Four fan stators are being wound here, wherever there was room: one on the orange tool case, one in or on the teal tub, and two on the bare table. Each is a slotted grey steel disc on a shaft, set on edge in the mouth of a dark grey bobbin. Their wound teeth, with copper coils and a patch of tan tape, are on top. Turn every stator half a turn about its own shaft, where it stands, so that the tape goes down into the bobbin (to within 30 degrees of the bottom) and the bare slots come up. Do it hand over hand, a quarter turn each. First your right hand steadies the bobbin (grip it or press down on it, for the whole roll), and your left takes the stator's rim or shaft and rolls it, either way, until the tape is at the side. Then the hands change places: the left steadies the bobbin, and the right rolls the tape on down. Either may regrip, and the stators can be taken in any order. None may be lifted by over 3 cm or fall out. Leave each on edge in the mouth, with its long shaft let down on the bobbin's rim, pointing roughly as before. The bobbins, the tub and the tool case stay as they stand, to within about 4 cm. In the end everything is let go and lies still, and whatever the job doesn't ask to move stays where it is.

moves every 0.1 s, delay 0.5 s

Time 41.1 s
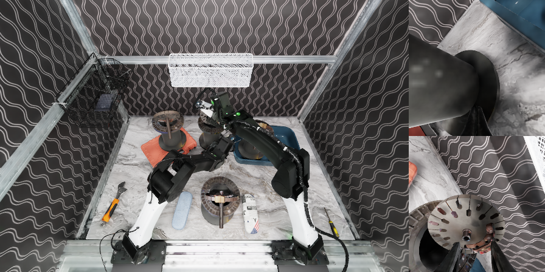C552 R510641404480554582550434555036 L517694387504559580573553457002

R499517507 L487549484487502509500
R498518506498501498500 L487549484487502509500
R499520506497501498500 L487548484487502508500
R499520505497501498500 L487548484487501508500
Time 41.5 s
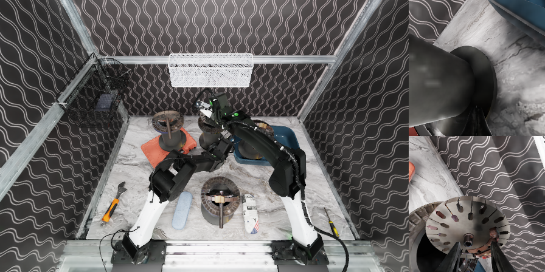C552 R510644405481554582550434556036 L517695387504560580572554456002

R500514503 L487549484487502508500
R501504500 L487549484487502509500
R501497499 L487549484487502509500
R501495499 L487548484487502508500
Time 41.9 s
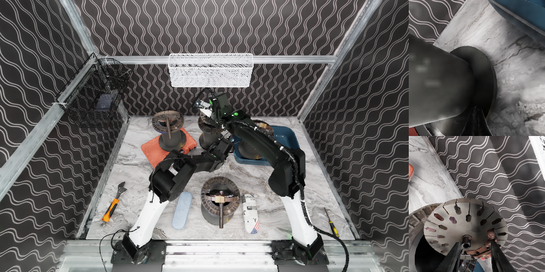C552 R509645406482554582550434555036 L517695387504560580572554456002

R501496499 L487549484487501508500
R501497499 L487549484487501508500
R500497499 L487549484487502509500
R500497499 L487548484487502509500
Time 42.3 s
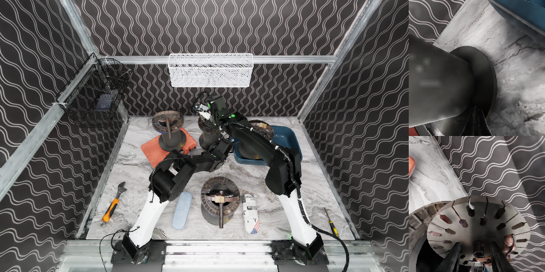C552 R509649406483556581549434557036 L517695387504560580572554456002

R500496499 L487548484487502509500
R501496500 L487548484487501508500
R501496500 L487549484487501508500
R500496500 L487549484487502509500
R500496500 L487549484487502509500
R500496500 L487548484487502509500
R500497500 L487549484487501508500
R500498499 L487549484487501508500
R500498499 L487549484487502508500
R500498500 L487549484487502509500
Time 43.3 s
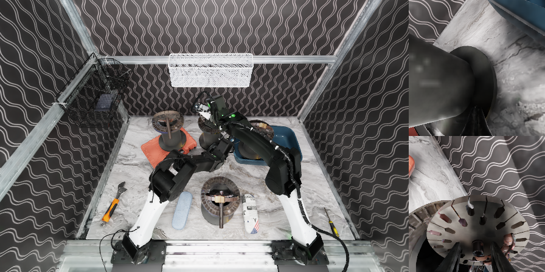C552 R509649406483557581549434557036 L517695387504560580572554456002

L487549484487502509500
L487548484487501508500
R500498499501500500463 L487549484487501508500
R500498500501500500463 L487548484487501508500
R500499500500500500486 L487548484487502508500
R500499500500499500488 L487548484487502508500
R500499499500499500487 L487549484487501509500
R500499499500499500487 L487548484487501508500
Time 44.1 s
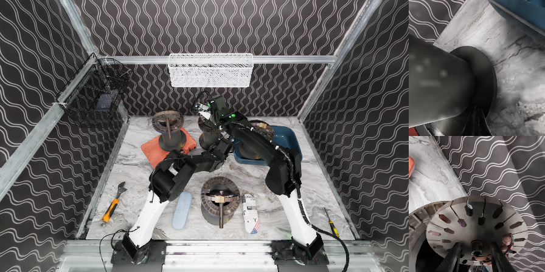C552 R509649406483556581549434557014 L517695387504560580572554456002

R500499499498502504490 L487548484487502508500
R501500499496506509490 L487549484487502508500
R501499499494511518490 L487549484487502508500
R501498499492516526490 L487548484487502508500
R501498500490519532490 L487549484487501509500
R500497500489521537490 L487549484487501509500
R499497500489523539490 L487549484487502508500
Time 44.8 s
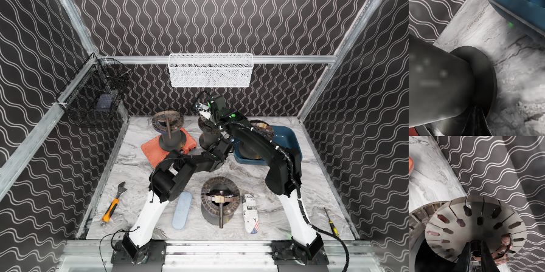C552 R509649406483556581551435556013 L517695387504560580572554456002

R499497501489524541490 L487548483487502508500
R499496501489524542490 L487548483487502508500
R499496502489524542490 L487549483487501509500
R499496502489524544490 L487549483487501509500
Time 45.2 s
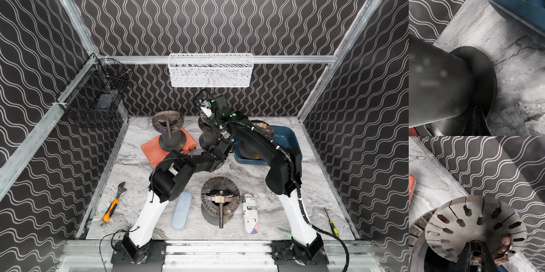C552 R509649406481558579575456550013 L517695387504560580572554456002

R499495501489524544490 L487549483487501509500
R499495501489524544490 L487548483487501509500
R499495501489524544490 L487548483487502508500
R499496501490522540490 L487548483487502508500
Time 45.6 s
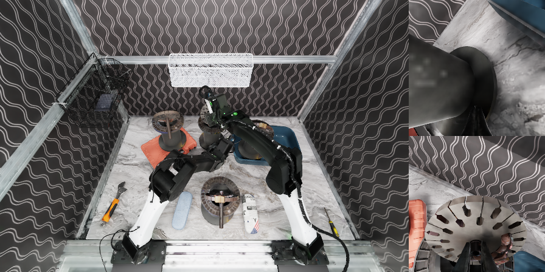C552 R510649406479559578594490532013 L518695387504560580572554456002

R499497501491520536490 L487549483487502509500
R499498501493515528490 L487549483487502509500
R499500500495511521490 L487549483487501509500
R499500500497507514490 L487547483487501508500
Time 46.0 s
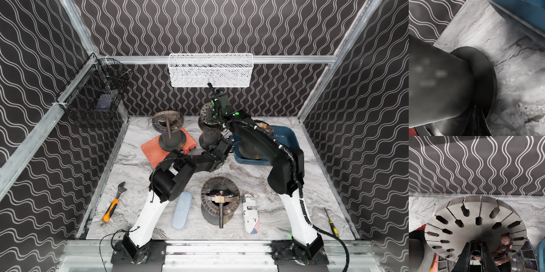C552 R510649406476558578595530507013 L518695387504559580572554457002

R499499500498504509490 L487546482487501508500
R499500500499502506490 L487546482486502508500
R499499500499501504490 L487546482486502508500
L487546482486502508500
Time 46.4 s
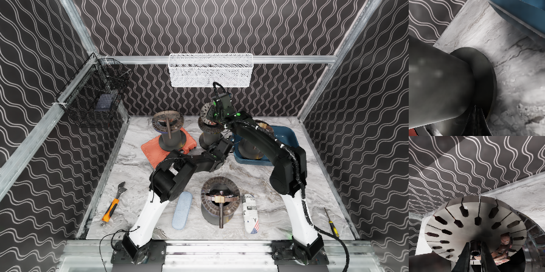C552 R510649406474557578583554489013 L518695388504559581572554457001

L487546482486502508500
L487546482486502508500
L487546482486502508500
R499499500500499501528 L491532487490501506500
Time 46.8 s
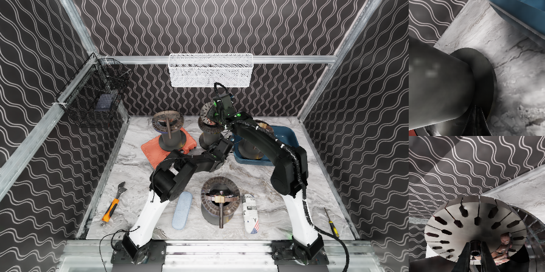C552 R510649406473556579580558485013 L518695388504558581572554457001

R499499500500499500528 L494518493494500503500
R500498499501500500522 L498505499498500500500
R502497499 L502492504502499498500
R504494495501500498500 L503488501501500497500
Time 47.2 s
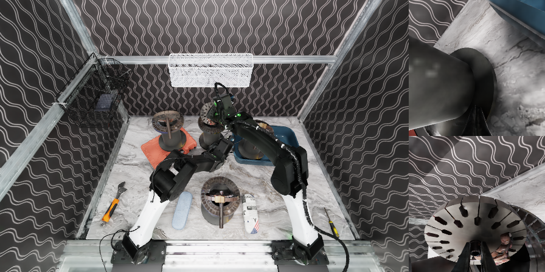C552 R510649406473556578579560484013 L518695388504558581572554457001

R506492492501499498500 L504484497500501497500
R516489490499492493500 L515474490498506489500
R524486488498486489500 L526464482495511481500
R539483493499479484500 L535453477493514466513
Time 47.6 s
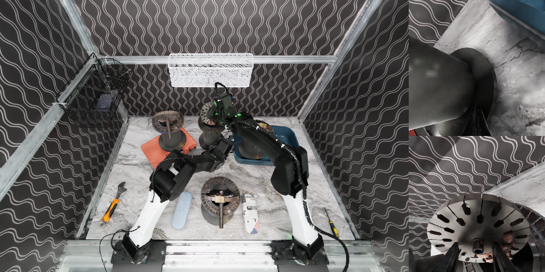C552 R509648406471556578577561485040 L518695388504558581572554457001

R551484495499475480500 L541441479493514455513
R557489496500472478494 L544428485494511445522
R556492495500471479494 L544419492494508439516
R557501491498471482481 L542418494492508437522
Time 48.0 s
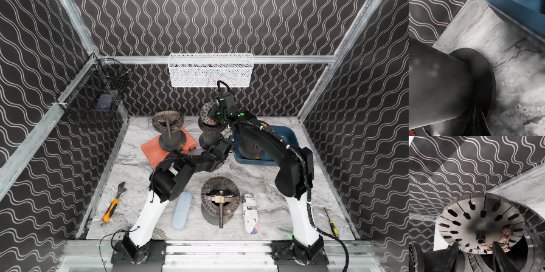C552 R512643403467556576579561490040 L519695385510562578573549452001

R557508488496472486485 L542418492489509438515
R559518485493474491480 L544417487487514440508
R560524483492476495487 L544413484486517441500
R556529480491477499492 L543412482484521444500
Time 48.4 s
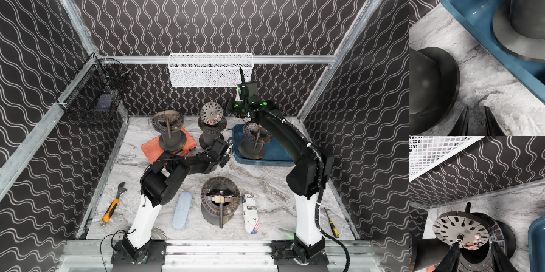C552 R532635405462560570587548506035 L527692376542565563578510438029

R553534478491477502500 L548406480485525443500
R544538477492477503500 L551409478487527448500
R537543477493477504505 L546421477486527456500
R523546481492480503505 L539431480490523466500
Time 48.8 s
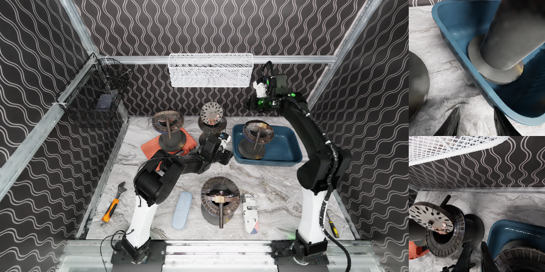C552 R555636404455566560589541522005 L534687371571552547569458441043

R513547482492483503505 L536435483493519472500
R504541486492487503505 L526446487498513480500
R499535488492489503505 L518454493502509485500
R497530492493492503500 L511459497505505488500
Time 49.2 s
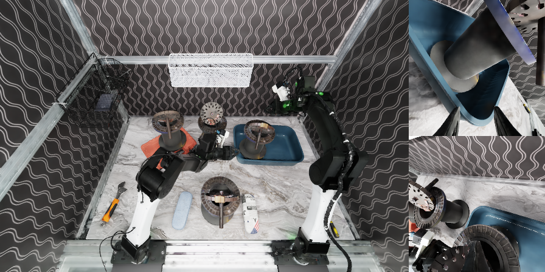C552 R576639399446566551584543533001 L544676367594524524533421449044

R497529494492495503500 L508461499507502490500
R498527496492496502500 L506463500508501491500
R498527496492497502500 L506464500509500492500
R498526496492497502500 L506464501510500492500
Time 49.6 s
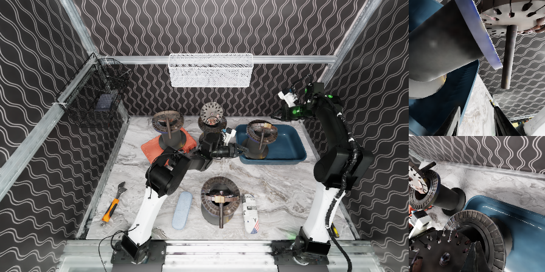C552 R581644395440566544579544542001 L553670363599509508511410458044

R498526497492497502500 L506465501510500492500
R499524497493498502500 L506466501509500492500
R499515498495499501500 L503472501508500494500
R500504498 L501480501505499496500
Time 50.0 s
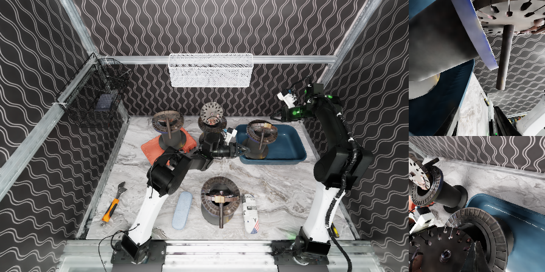C552 R580645395438566543578544544001 L553669363600507506509409460044

R499498499 L500487501503499498500
R500497500 L499489501
R500497500 L499490501
R500497500 L499491500
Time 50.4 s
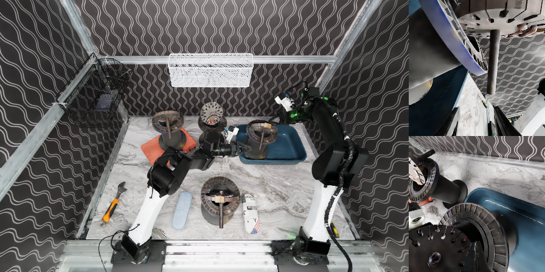C552 R580652394437568537577549542001 L555663363600502505504411455044

R500497500 L500494501
R500497500 L500499501
R500497500 L500503501
R500497500 L500504501
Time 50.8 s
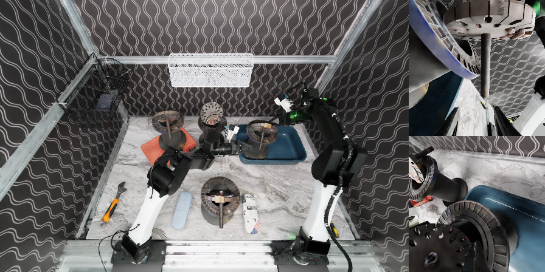C552 R580652394436568536576549542001 L555661363600500505503412453044

R500498500 L500504501
R500498500 L500504501
R500498500 L500504501
R500498500 L500504500
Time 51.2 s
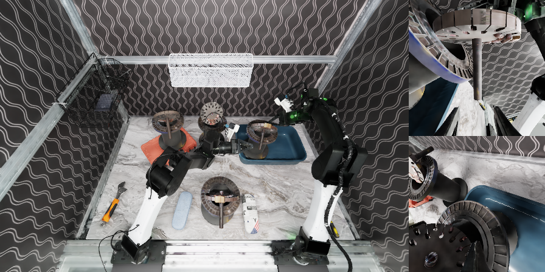C552 R580652394436568536576549542001 L555659363600499505502412452044

R500498500 L500504500
R500498500 L500503500
R500498500 L500503500
R500498500 L500502500
R502494502506497499500 L500502498501500500500
R505490505511494498500 L500501497502500500500
R509485506521488495500 L500502495503500500500
R512480507529483493500 L501502494504500500500
R511483503535478490500 L504503494503499498500
R508487500538474488500 L507504494502499497500
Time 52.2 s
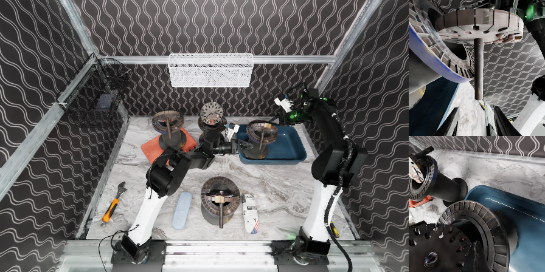C552 R580652394436568537576549542001 L555659363600500505502412452044

R504496497533475488500 L511504497500499495500
R501502497529478489500 L513507500496500494500
R500504497520483492500 L513510503495500495500
R499503497514488494500 L510512504494500496500
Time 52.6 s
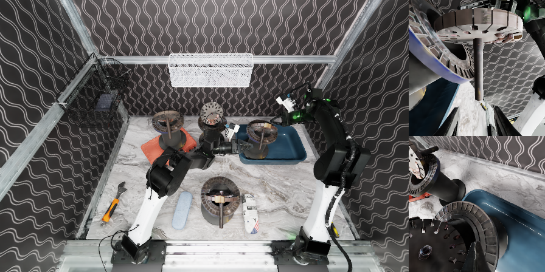C552 R584650395435563542572535560001 L555659362600500506503413451044

R499497500510493497500 L506511502495500498500
R499498499506496499500 L503509501496500498500
R499496499504497500500 L502510500
R500494500503498500500 L502511500
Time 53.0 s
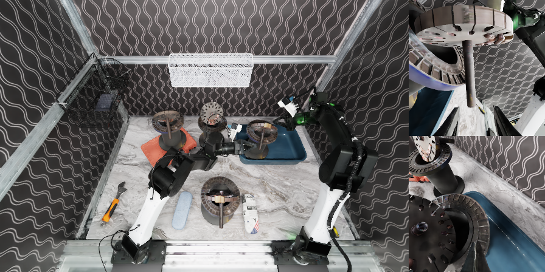C552 R585652393432559543560511579001 L559657362600494506498414450044

R500494500503498500500 L502513500
R500494500 L502513500
R500494500 L501512499
R500494500 L501507499
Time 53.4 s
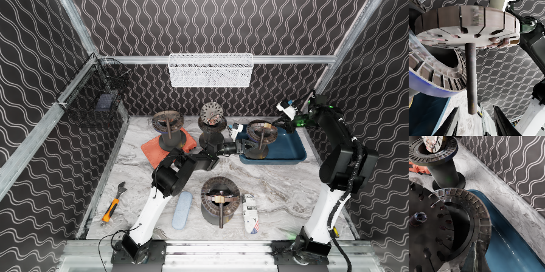C552 R585653393431558543556505583001 L560657362599492507496412452044

R500495500
R500496500
R500497499
hold
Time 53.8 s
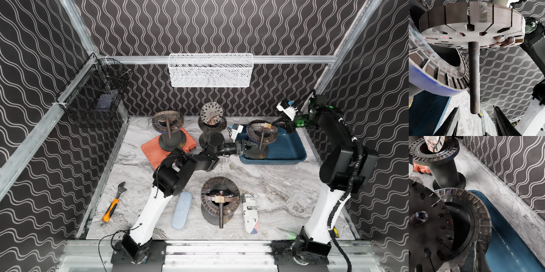C552 R585653393430557543554503584001 L561660362599492507496411454044

hold
hold
hold
hold
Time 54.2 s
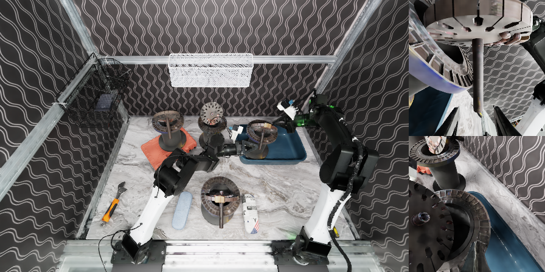C552 R585652393430557543554502584001 L561660362599492507496412454044

R499503501 L502502500
R498506502 L505502501
R498511502 L509501501
R498515502 L512500502
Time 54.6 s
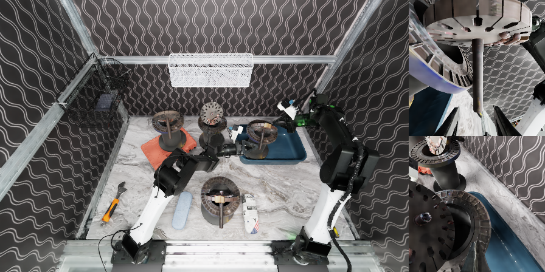C552 R585652393430557543554503584001 L561660362599492507496412454044

R498521501498501500500 L513498502
R498525500497501499500 L512498502
R500528498494502498500 L509500502
R502531497492502497500 L506502502
R504534496490503496500 L503503503
R504540495488504496500 L502504503
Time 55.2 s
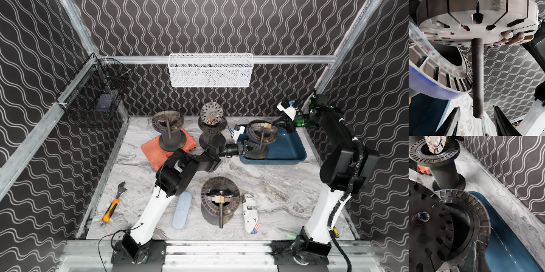C552 R585653393430557543554502584001 L564659362599491506495412453044

R503539495488503497500 L501503502
R502535495489503498500 L501503502
R503535495489503497500 L501502502
R503535495489503497500 L501501502
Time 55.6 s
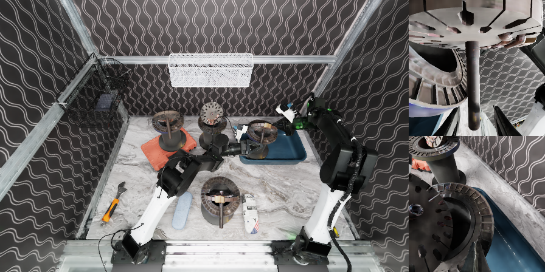C552 R585657393431558543554503584001 L566658362599491506495412453044

R503535495489503497500
R503535495489503497500
R503534495490502497500
R503534495490502497500
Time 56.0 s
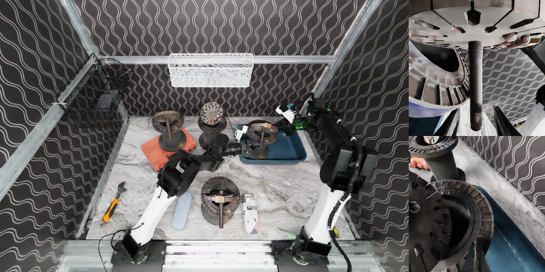C552 R585657392431559543555504583001 L566659363599492506495411454044

R503534495490502497500
R503534495490502497500
R503534495490502497500 L500500500501500500460
R503534495490502497500 L500500500501500500460
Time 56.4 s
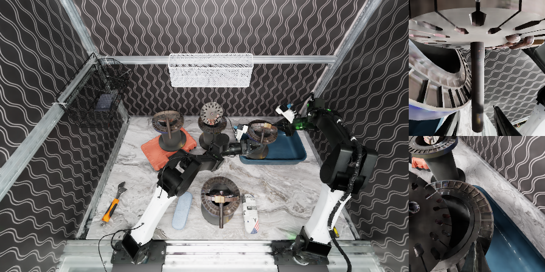C552 R585657392431559543555504583001 L566659363599492507496411454044

R504534495490502497500 L500500500501500500478
R503535495490502497500 L499502500499500501487
R503534495490502497500 L499502500499500501487
R503533495490502497500 L499502500499500500487
